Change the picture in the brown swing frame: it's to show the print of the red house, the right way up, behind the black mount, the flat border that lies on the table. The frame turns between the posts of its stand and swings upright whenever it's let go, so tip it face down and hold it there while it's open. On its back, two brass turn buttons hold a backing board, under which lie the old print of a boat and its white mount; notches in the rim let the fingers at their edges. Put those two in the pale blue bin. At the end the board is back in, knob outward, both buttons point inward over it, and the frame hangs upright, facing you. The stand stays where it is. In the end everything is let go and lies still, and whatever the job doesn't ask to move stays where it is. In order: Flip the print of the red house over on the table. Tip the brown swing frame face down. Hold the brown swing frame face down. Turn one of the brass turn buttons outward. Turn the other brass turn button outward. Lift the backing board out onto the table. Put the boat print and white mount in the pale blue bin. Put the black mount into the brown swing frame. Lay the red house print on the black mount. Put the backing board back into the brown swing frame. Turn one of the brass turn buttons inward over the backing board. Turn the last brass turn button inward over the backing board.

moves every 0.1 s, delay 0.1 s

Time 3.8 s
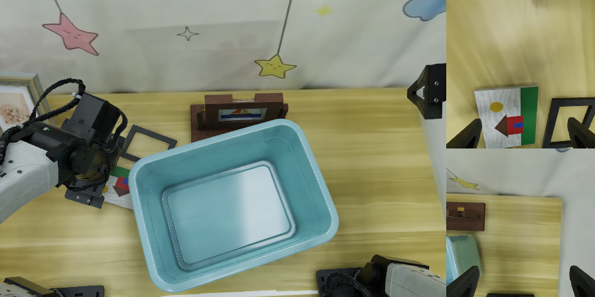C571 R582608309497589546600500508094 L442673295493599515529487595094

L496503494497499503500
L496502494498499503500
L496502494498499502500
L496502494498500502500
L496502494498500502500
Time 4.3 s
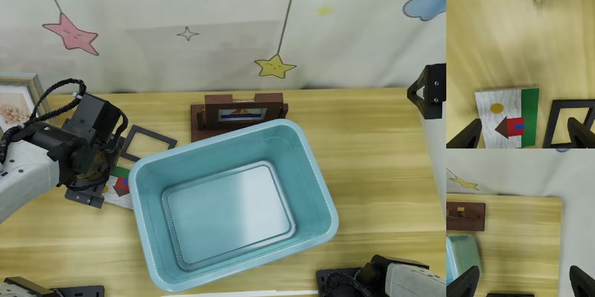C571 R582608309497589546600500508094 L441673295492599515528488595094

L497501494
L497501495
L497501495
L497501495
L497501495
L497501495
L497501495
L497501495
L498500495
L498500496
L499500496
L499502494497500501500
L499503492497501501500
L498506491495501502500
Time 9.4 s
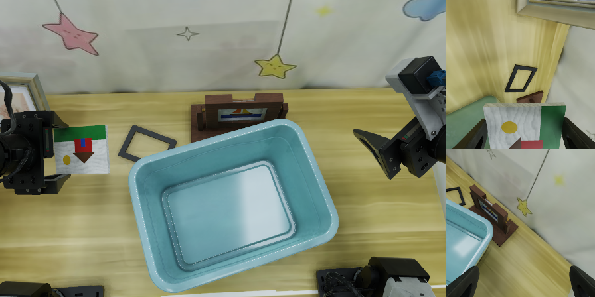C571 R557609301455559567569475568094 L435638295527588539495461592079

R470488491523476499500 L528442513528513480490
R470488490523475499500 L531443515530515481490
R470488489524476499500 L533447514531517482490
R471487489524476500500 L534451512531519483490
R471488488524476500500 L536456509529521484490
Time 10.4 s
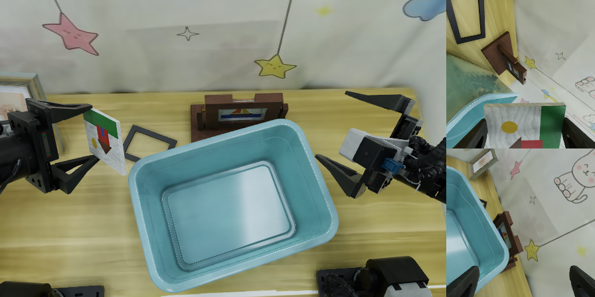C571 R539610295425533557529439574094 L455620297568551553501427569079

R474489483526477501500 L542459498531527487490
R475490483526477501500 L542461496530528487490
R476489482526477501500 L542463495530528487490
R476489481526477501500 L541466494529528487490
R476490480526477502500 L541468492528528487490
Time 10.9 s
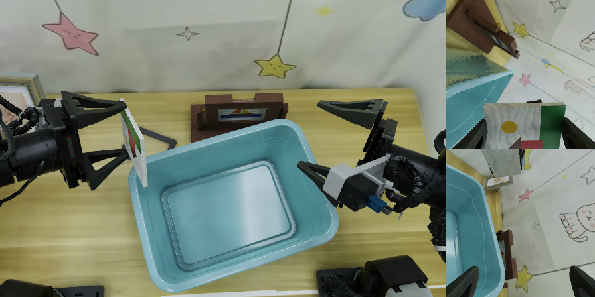C571 R531610290412521543511421560094 L470616296586532540507415553079

R477492480525478502500 L540468490529529487490
R478492480525478503500 L540469488529529487490
R479494481525478503500 L539471486528529487490
R479496482524479503500 L538473484528529487490
R480497482524479503500 L537474483528529487490
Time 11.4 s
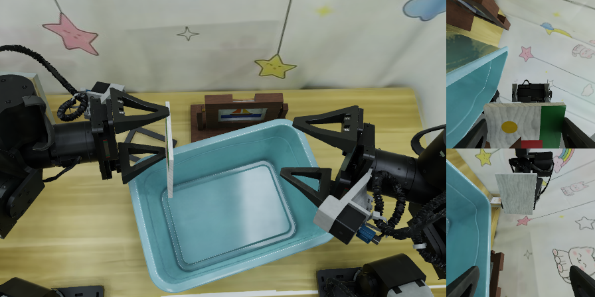C571 R523609285404510525500407538094 L485615294597517516511407536079

R480497481524479504500 L537476482528529486490
R481497481524479504500 L536475481528528486490
R487497484518484504500 L524472485525521487490
R489496484517485504500 L521468486525520487490
R491498485515487504500 L519466488525519486490
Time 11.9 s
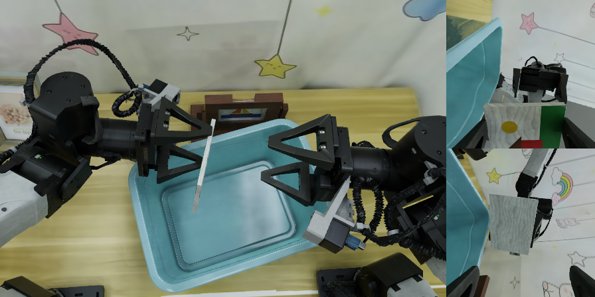C571 R516610282400504506497401516094 L497617289599509492510403523079

R490499484514486503500 L521470488524519487490
R493500487511489502500 L516475488521516488490
R491501489508490502500 L508475491518512490490
R490500491505491501500 L502474493517509491490
R489500492503491501500 L500474495515507492490
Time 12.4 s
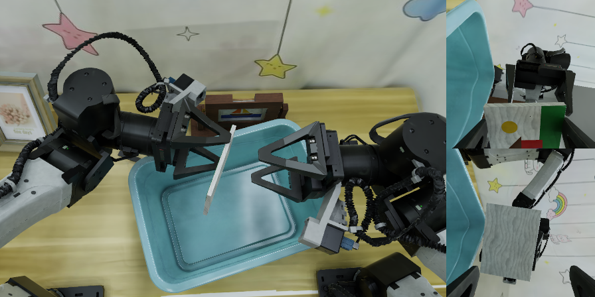C571 R512610279400501495499400504094 L503616288598504481507401513079

R491499493503492501500 L500476495514506492490
R491496493504493502500 L500478495514506493490
R491494493504493502500 L500478495513506493490
R491493494504493502500 L500479495512505493490
R494493495503495501500 L500479496512505493490
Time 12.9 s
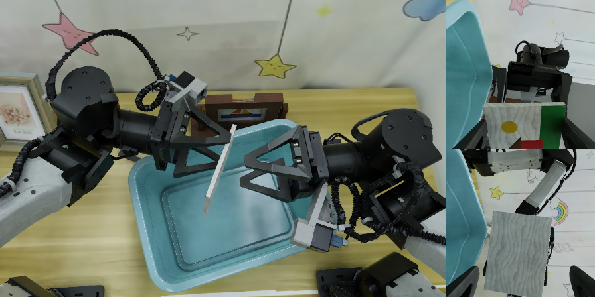C571 R508612278401501488498400504094 L503615287598504480506401511079

R497491496503496501500 L500480496512505494490
R498489496503497502500 L500481496511505494490
R499490496503497501500 L500481496511505494490
R499491496502497501500 L500481496511505494490
R499491496502497501500 L500481496511505494490
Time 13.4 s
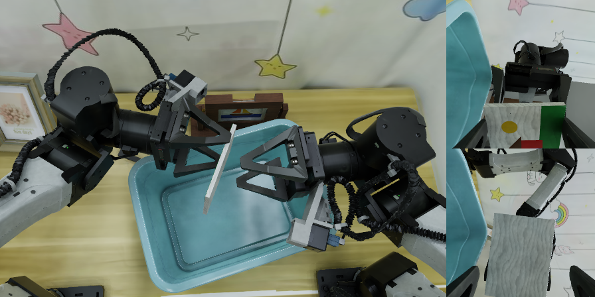C571 R508612278401501487499400502094 L503614287598503480505401510079

R499491496501497501500 L500481496511505494490
R499491496501497501500 L500481495511505494490
R499491496501497501500 L500483496510505495490
R499491496501497501500 L500487497508503496490
R499491496501497501500 L500491498506503497490
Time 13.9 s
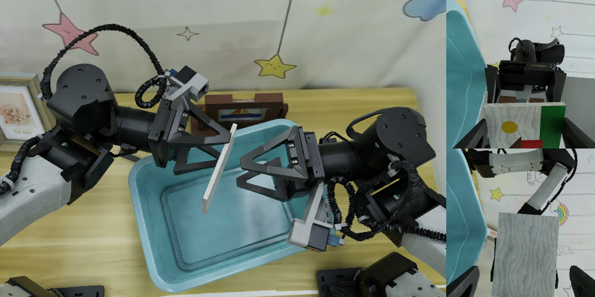C571 R508612278401501487499400502094 L504612287597502477503400506079

R499493497 L500492498506502497490
R499496498 L500492498506502497490
L500492499506502497490
L500493499505502497490
L500493499505501498490
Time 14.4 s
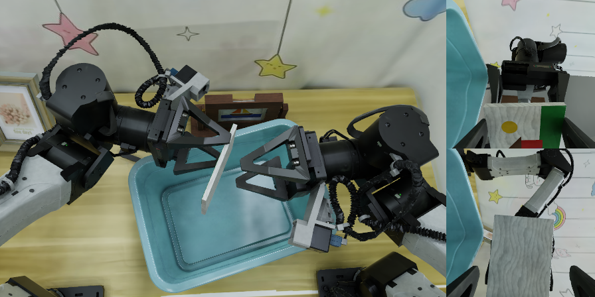C571 R508610277401500485500400500094 L503611286597501477503400505079

L500493499505501498490
L500493499505501498490
L500494500504501498490
L500494499504501498490
L500494499504501498490
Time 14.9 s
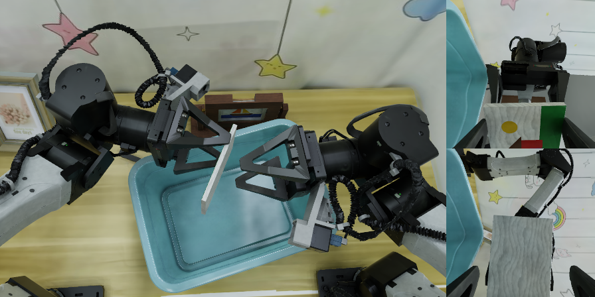C571 R507610277401500485500400501094 L503611286597501477502400504079

L500494500504501498490
L500493500504501498490
L500494499504501498490
L500493500504501498490
R495502499500501500500 L500494499504501498490
R491504498499502499500 L500493500504501498490
R487504499499504499500 L500494499504501498490
R487504504499508499500 L500494499504501498490
R488504508499510499500 L500494500504501498490
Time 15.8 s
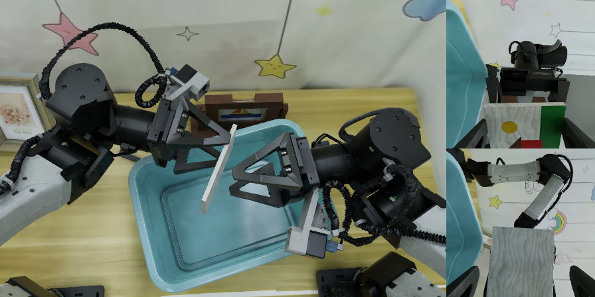C571 R504610273402500481499400501094 L503611286597501477502400504079

R492504511499510499500 L500494499504501498490
R494504511499510499500 L500493499504501498490
R493504511499510499500 L500493500504501498490
R491504509499510499500 L500494500504501498490
R491504509499510499500 L500494499504501498490
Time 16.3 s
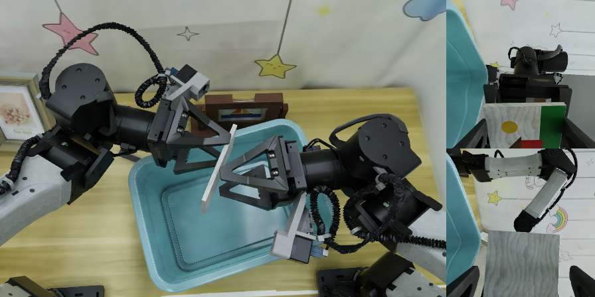C571 R501610273401501487499400501094 L503611286597501477502400504079

R495504510499509499500 L500494499504501498490
R498504511499508499500 L500493499504501498490
R500504510499507499500 L500494499504501498490
R500504508499505499500 L500494499504501498490
R500504507499505499500 L500494499504501498490
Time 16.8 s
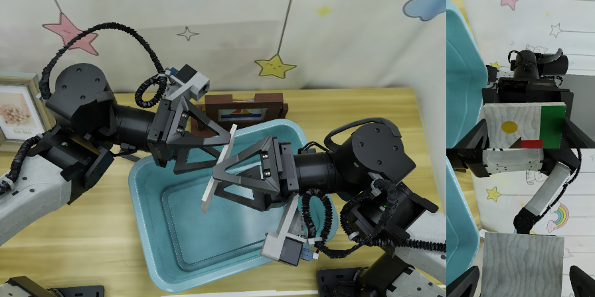C571 R499610274400501491499400501094 L503611286597501477502400504079

R500504507499504499500 L500494499504501498490
R500504507499504499500 L500494499504501498490
R500504507499504499500 L500494499504501498490
R500503506499504499500 L500494500503501498490
R500503506500504499500 L500495500503501499490
R500503506500504499500 L500497500
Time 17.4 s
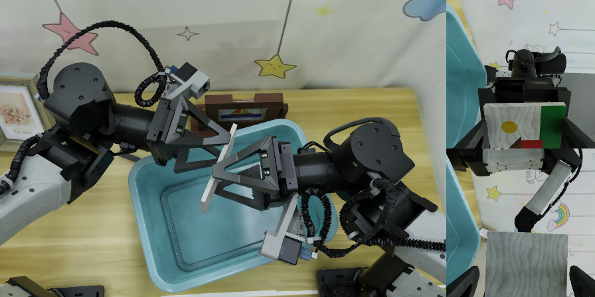C571 R499611275400501491499400501094 L503610286597500476501400501079

R501503505500504499500
R501503505500503499500 L500502500
R501503504500503499500 L500503500
R501503504500503500500 L500503500
R501503504500503499500 L499503500
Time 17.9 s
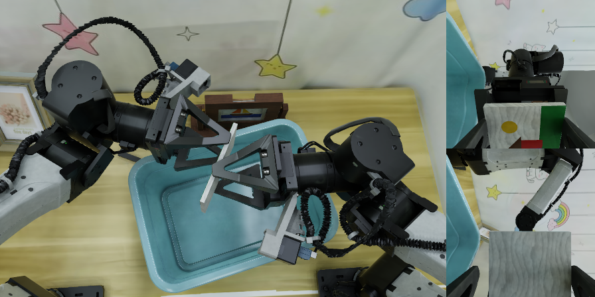C571 R499611275400501492499400501094 L504609286597500475500400499079

R501503504500503499500 L499503500
R501503504500503499500 L500503500
R501503504500503499500 L500503500
R501503504500503499500 L500503500
R501503503 L500503500
R501502502 L500503500
L500503500
L500502500
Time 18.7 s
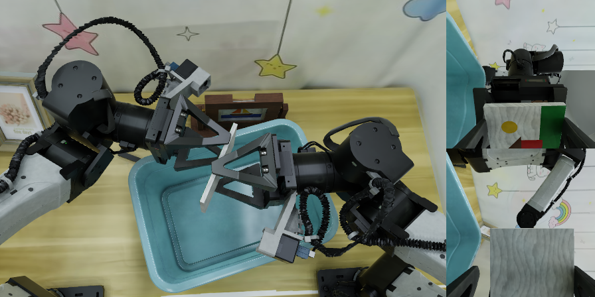C571 R499611276400502494498400502094 L504609286597500475500400499079

L500502500
hold
hold
hold
R501500499500500501466
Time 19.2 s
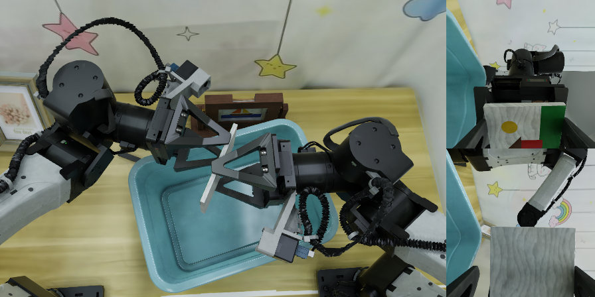C571 R499611276400502494498400501094 L504609286597501475501400500079

R500500500500500501466
R500504500498499499480
R500505500498499499480
R499505499498499499481
R499505498
R499505499
R500505500
R500505500
R499505499
R499505499
R499505499
R500505500
R500505500
R499505499
R499505499
R499505499
R500505500
R499505499
R499505499
R499505499
R500505500
R500505500
R500505500
R499505499
R499505499
R499505499
R500505499
R499505499
R499505499
R500505499 L499500500500500500515
R500505500 L499500500500500500515
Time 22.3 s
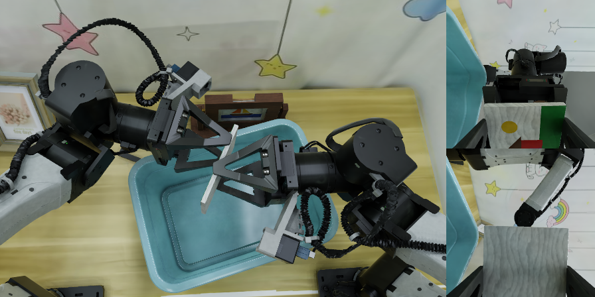C571 R499610276400501495499400500080 L504610286597501475501400501081

R500505500 L500500500500500500512
R499504499 L500502500
R499504499 L501504501
R499504499 L500504501
R500504500 L486504503501495500500
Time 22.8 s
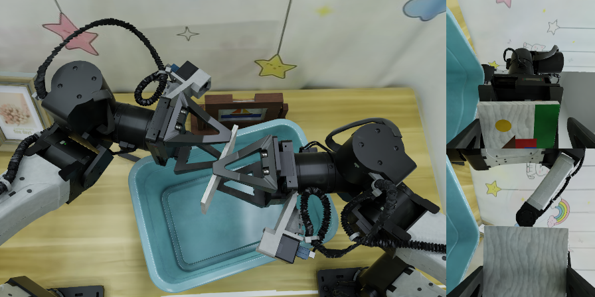C571 R499610276400501495499400501080 L504609286597500475501400502093

R500504499 L471504505502490500500
R499504499 L472504504502491500500
R499504499 L471504506504489500500
R500504500 L471508508504486502500
R500504500 L467512510507482504500
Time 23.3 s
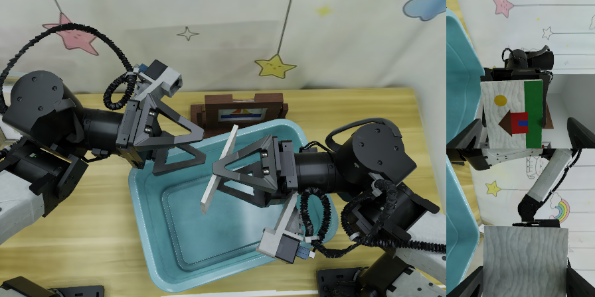C571 R499610276400501495499400501080 L493607286599499487499400499093

R499504499 L467510512510479505500
R499504499 L469514512511478508500
R499504499 L469520514509477510500
R494501499491500497490 L469523515508477512500
R489499497484500494490 L468525516508478514500
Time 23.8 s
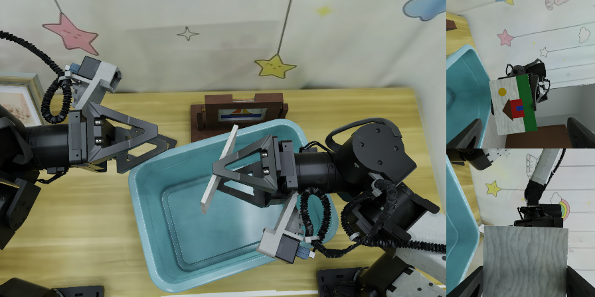C571 R499611276400502495498400502080 L479603288599502516505402480093

R482496497478500492490 L467526515507478516500
R478490498475501491490 L466526515507479517500
R475493500473502489490 L466525513506480519500
R474498500471503488490 L466522512506481520500
R472501500471504486490 L465518511506482522500
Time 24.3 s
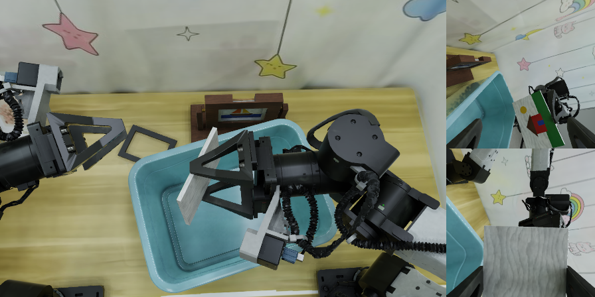C571 R491608273401511492487405527080 L466606293589513544527407473093

R470503499472504486490 L464513510507483523500
R468503498473504485490 L463512509507484524500
R467504498473505485490 L463514508505485526500
R465506498474506484490 L463515507504487527500
R464508497474507484490 L462515506502488528500
